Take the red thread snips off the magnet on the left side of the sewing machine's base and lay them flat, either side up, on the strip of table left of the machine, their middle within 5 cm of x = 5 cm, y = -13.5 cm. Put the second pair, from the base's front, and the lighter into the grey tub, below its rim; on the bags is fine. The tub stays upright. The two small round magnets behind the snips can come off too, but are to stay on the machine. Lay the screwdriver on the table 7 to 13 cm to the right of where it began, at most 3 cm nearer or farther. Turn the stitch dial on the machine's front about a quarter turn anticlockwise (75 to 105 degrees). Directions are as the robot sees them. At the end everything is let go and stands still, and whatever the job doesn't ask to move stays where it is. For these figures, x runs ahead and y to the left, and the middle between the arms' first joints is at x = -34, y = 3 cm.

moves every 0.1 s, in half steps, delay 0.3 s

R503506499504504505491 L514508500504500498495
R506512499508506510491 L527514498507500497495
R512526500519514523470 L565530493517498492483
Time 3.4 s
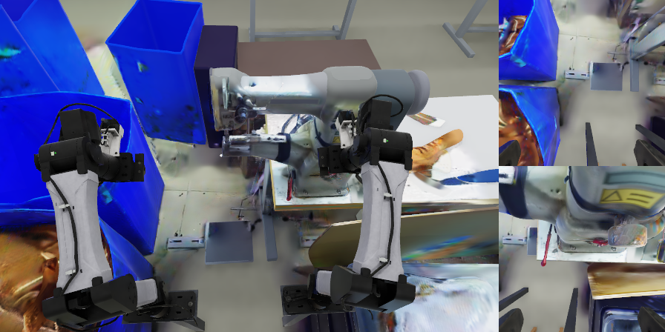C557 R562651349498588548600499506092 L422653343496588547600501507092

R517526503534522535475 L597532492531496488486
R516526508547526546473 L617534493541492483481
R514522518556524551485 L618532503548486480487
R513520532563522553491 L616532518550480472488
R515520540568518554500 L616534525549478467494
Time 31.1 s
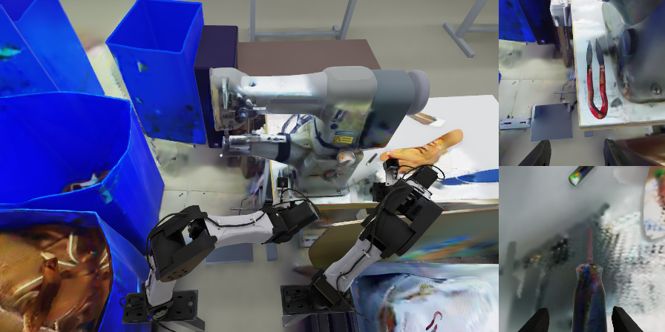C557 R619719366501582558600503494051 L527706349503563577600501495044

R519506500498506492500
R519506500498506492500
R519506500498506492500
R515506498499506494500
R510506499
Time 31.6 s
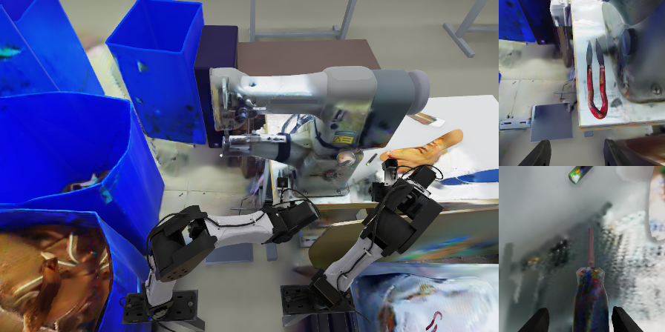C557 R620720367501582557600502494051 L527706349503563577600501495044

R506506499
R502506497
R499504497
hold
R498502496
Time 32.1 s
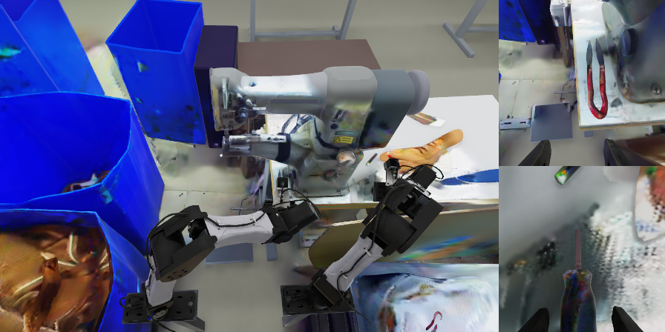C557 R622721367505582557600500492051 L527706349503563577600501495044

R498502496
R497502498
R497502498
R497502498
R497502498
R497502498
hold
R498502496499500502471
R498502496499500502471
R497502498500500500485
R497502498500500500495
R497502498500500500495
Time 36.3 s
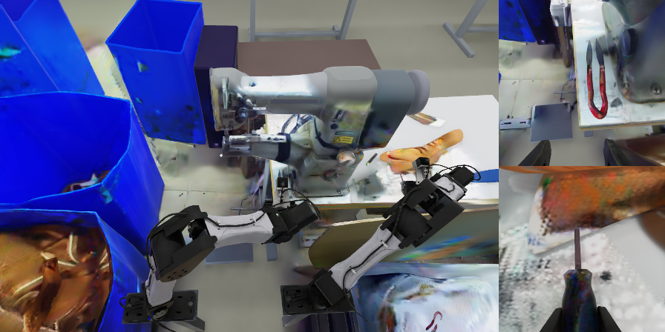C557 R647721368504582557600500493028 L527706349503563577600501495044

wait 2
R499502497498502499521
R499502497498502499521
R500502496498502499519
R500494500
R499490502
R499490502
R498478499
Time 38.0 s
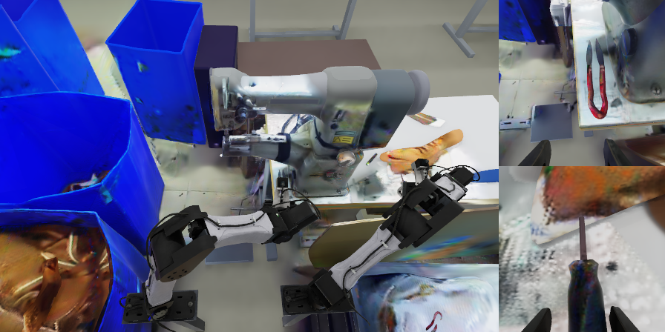C557 R646717366504584554600501492048 L527706349503563577600501495044

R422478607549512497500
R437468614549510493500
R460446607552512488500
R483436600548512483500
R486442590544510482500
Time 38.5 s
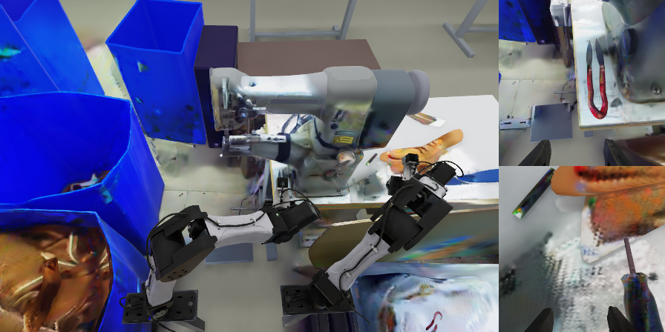C557 R630719374506577563598506483044 L527706349503563577600501495044

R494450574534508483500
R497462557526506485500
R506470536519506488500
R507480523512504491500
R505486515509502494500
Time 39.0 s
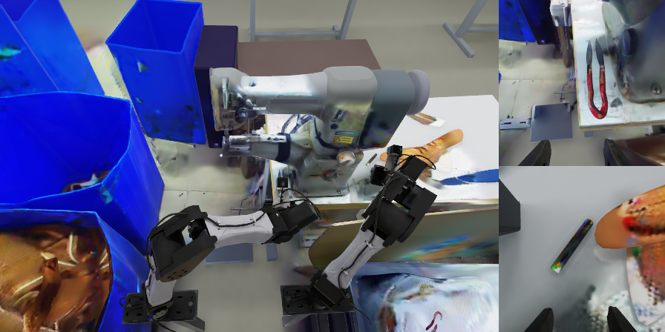C557 R624716388512564576598506480044 L527706349503563577600501495044

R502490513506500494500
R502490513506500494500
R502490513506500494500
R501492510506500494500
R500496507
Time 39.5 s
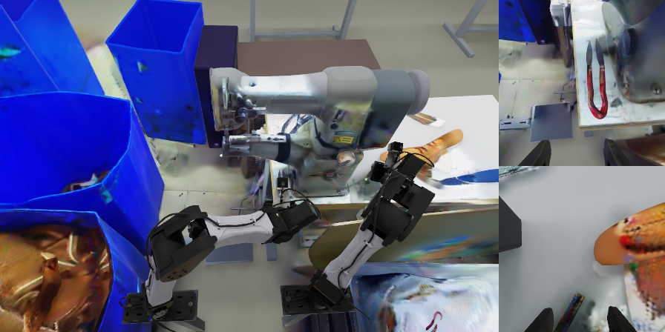C557 R625714389514562577597505478044 L527706349503563577600501495044

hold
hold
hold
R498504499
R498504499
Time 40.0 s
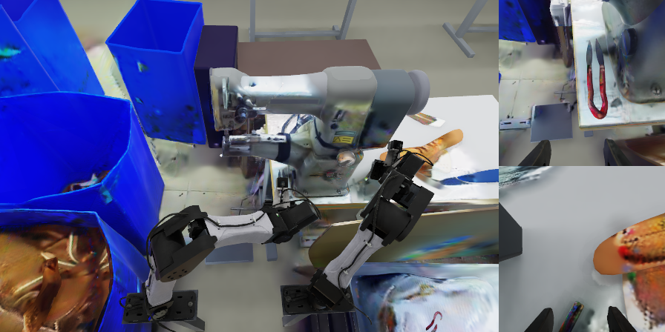C557 R625713391516559579598503478044 L527706349503563577600501495044

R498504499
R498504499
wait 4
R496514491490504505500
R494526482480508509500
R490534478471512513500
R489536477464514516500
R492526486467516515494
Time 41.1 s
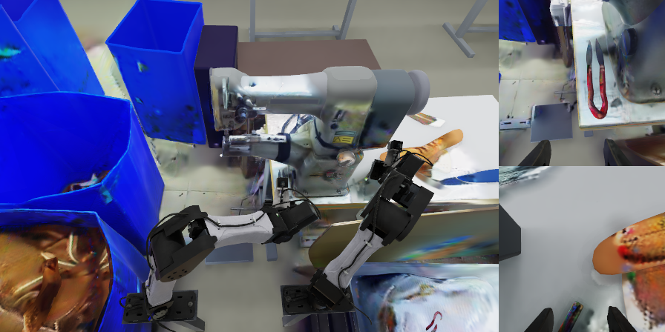C557 R625714390517561578597503477044 L527706349503563577600501495044

R499514494471516513494
R502508501478514510500
R504506505481512507500
R505508510487508506500
R505510515491506504500
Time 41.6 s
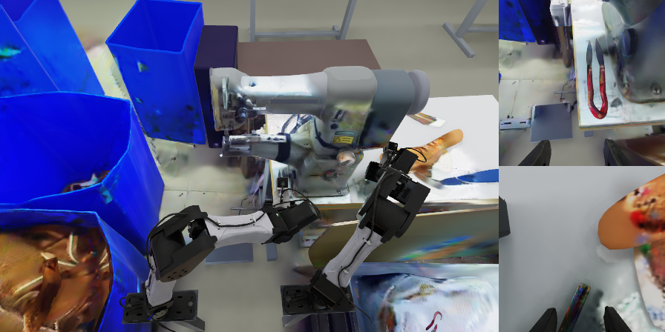C557 R623720389517574565595505469039 L527706349503563577600501495044

R505510515493504503500
R502508515495504504500
R503500511
R504496505
R504496500
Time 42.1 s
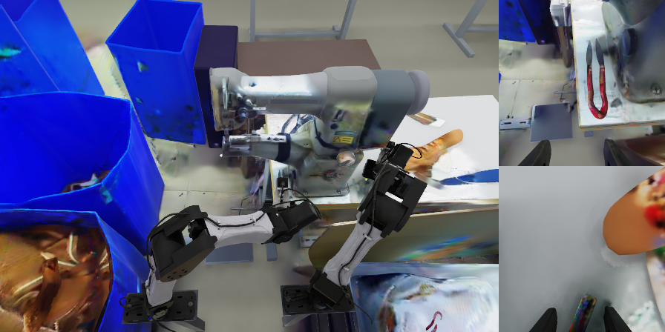C557 R622723391517577562594506466039 L527706349503563577600501495044

R503496499
R503496499
R503498499
hold
hold
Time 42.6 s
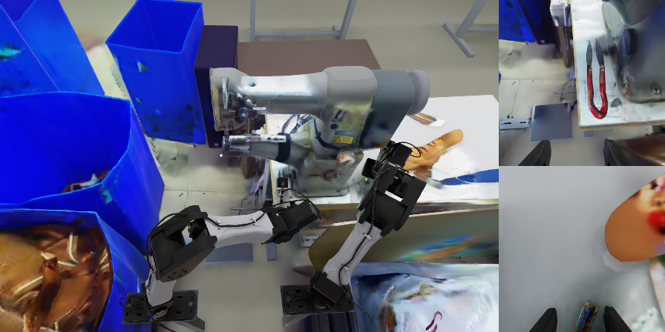C557 R622723392517577562594506466039 L527706349503563577600501495044

hold
hold
hold
hold
R502498501500500500468
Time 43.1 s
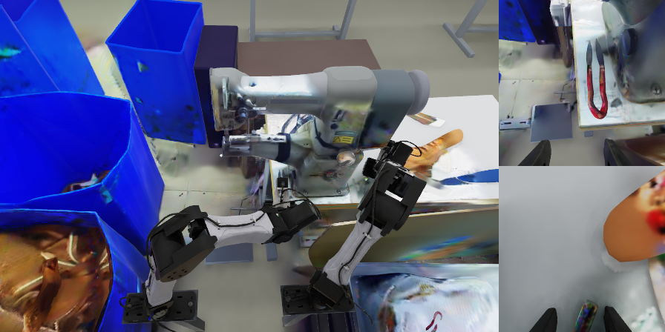C557 R622723392517578560593507465039 L527706349503563577600501495044

R502498501500500500468
R502496501501500498486
hold
hold
hold
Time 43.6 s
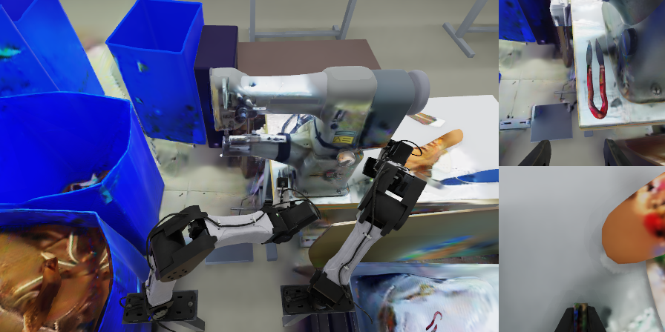C557 R623723392517578560593507465011 L527706349503563577600501495044

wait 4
R505488491500498500489
R509476482
R519454465
R529430450500500500490
R547400428503502499490
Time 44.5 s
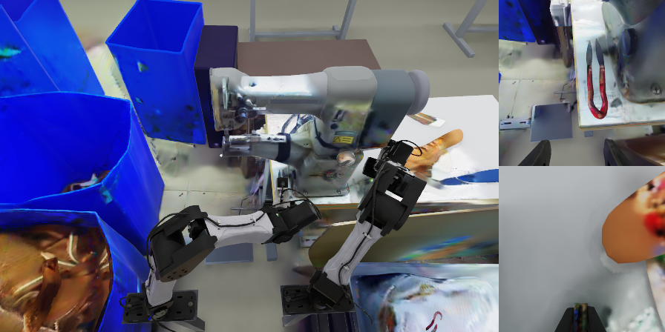C557 R623723392517578560593507465011 L527706349503563577600501495044

R554374416506504499490
R553370403508506498490
R545380396507506500490
R539398383507512500490
R534418368504516500490
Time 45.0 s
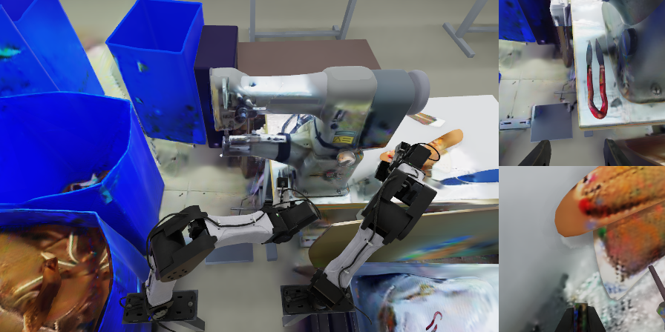C557 R632712379521580556591506459011 L527706349503563577600501495044

R529436358503520502490
R527448354502522504490
R528460355504526505490
R528466355505526503490
R532478357505528503490
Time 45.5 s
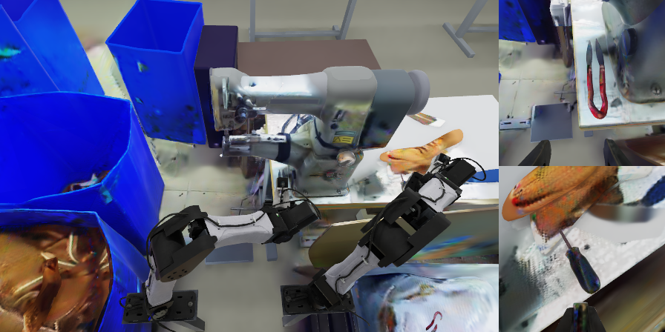C557 R644698353532579553582504443011 L527706349503563577600501495044

R534484361504530500490
R538496366506530499490
R539504369506532499490
R547508371508532495490
R557510373507534493490
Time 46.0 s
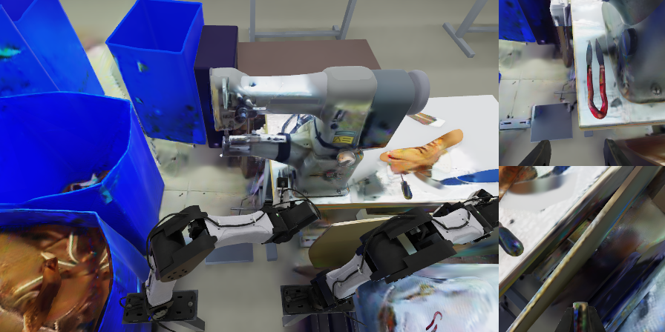C557 R655698322543580542564506424011 L527706349503563577600501495044

R563518375506534490490
R568530375507536493490
R568540375506538494490
R572540373504540493490
R595528373503536476490
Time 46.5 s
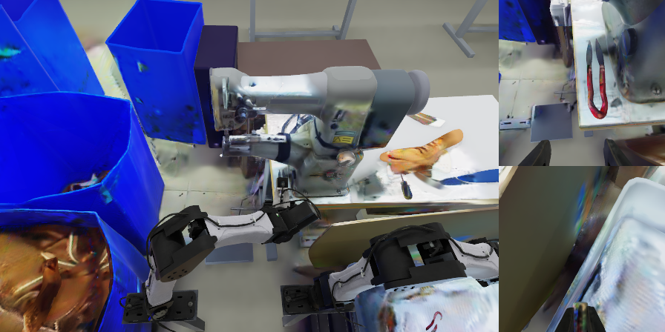C557 R665704294552580529542506409011 L527706349503563577600501495044

R622512371497534458490
R607534395497524458490
R582560417498516468490
R548570445500508481490
R523576463501504491490
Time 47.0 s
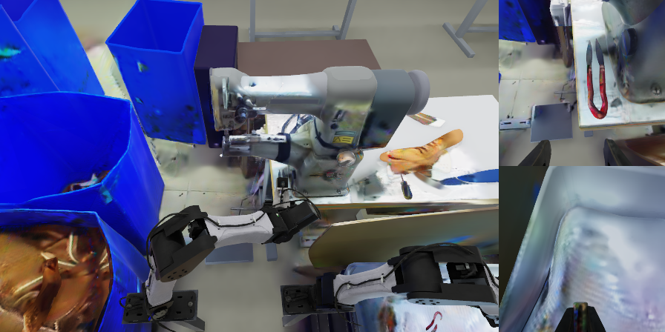C557 R676719271560578517521506402011 L527706349503563577600501495044

R509562477501500494490
R502554485500500496490
R492550490503498499490
R487548494503498502490
R490530494
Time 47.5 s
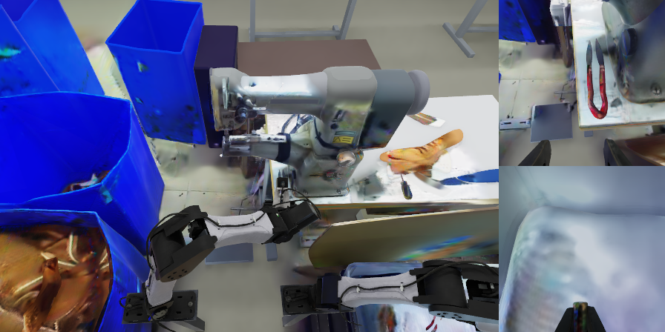C557 R680736265562577514516505401011 L527706349503563577600501495044

R495514492
R501502491
R503500492
R501500491
R500500493
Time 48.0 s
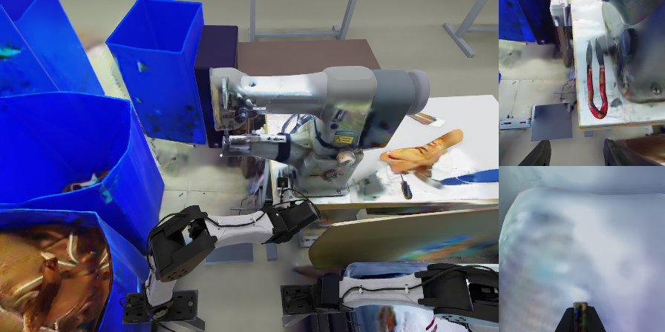C557 R678742265559579515516506402011 L527706349503563577600501495044

R499502494
hold
R501502506
R501500506
hold
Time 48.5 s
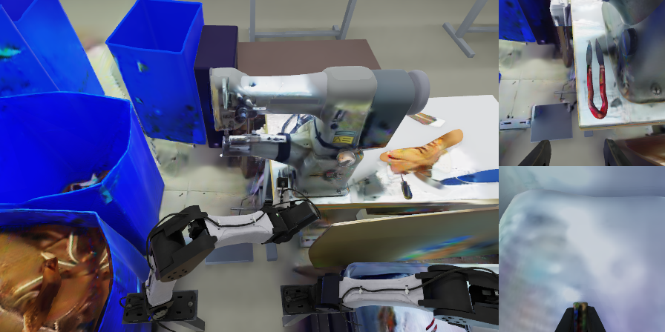C557 R678742263561578515516506401011 L527706349503563577600501495044

hold
hold
hold
R500500500499500502517
R500500500499500502517
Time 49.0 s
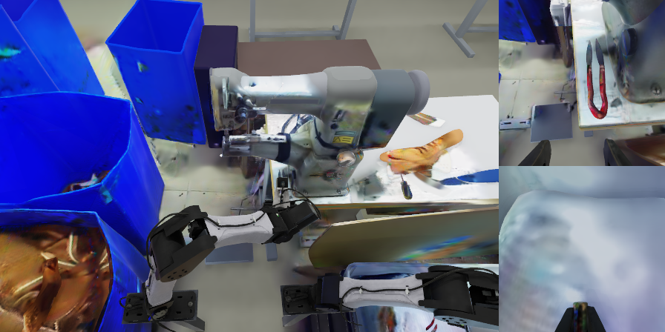C557 R678742264561578516517507402011 L527706349503563577600501495044

R500500500499500502514
hold
hold
hold
R499486502499502502507
R498470503499502502507
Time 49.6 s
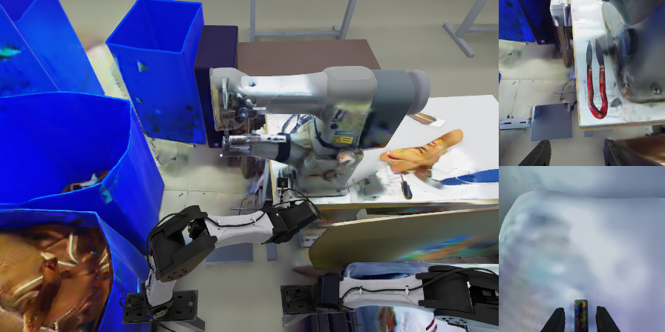C557 R678742264561578516517507402026 L527706349503563577600501495044

R496430507499502502522
R493388507500502500519
R499358509498502496523
R504348509498502492514
R505380510499502494512
R498418511500504500505
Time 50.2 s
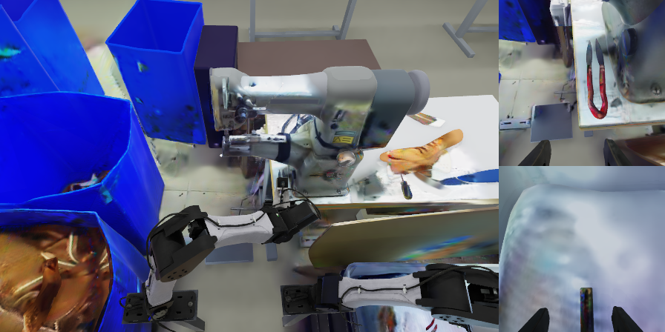C557 R676734265559579517517508402058 L527706349503563577600501495044

R494450510
R495462509
R501458506
R508454503498504496500
R508452503497504493500
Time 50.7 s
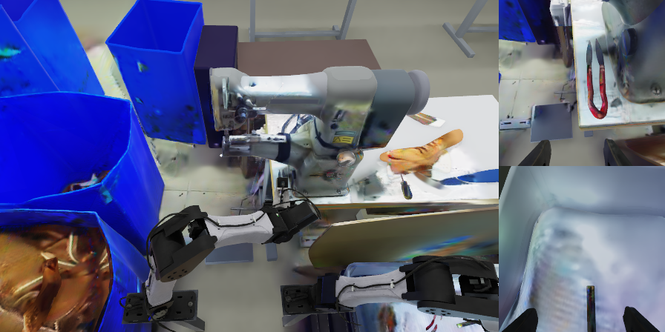C557 R676724266558579517518508402069 L527706349503563577600501495044

R511452502497504493500
R512456500498504492500
R509470496499504494500
R503490495
R499504497
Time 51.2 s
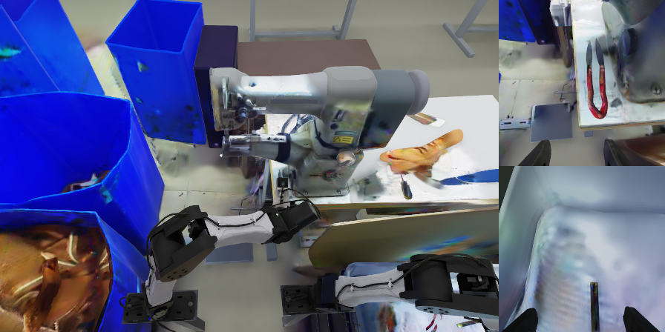C557 R676720267560579517518508402069 L527706349503563577600501495044

R498506499
R498504499
hold
hold
hold
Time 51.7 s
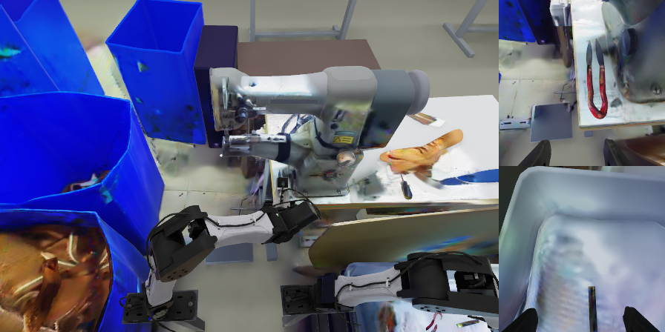C557 R677718266561578515516507402069 L527706349503563577600501495044

hold
hold
hold
hold
hold
